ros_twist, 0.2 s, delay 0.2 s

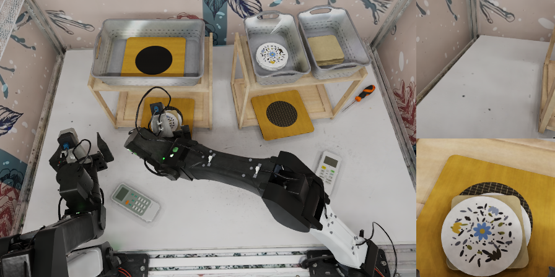R 354 168 73, 76 13 -64, 20 -98 3, 92. L 312 389 109, 92 33 -21, 33 -94 -4, 93. Camera -23 50 808, 44 -1 -90, -2 -100 0

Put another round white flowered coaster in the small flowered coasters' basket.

right_twist: {linear: {x: 0.045, y: 0.008, z: -0.025}, angular: {x: 0.01, y: 0.02, z: -0.02}}
right_gripper: {position: 0.093}
left_twist: {linear: {x: 0.000, y: 0.000, z: 0.000}, angular: {x: 0.00, y: 0.00, z: 0.00}}
left_gripper: {position: 0.093}
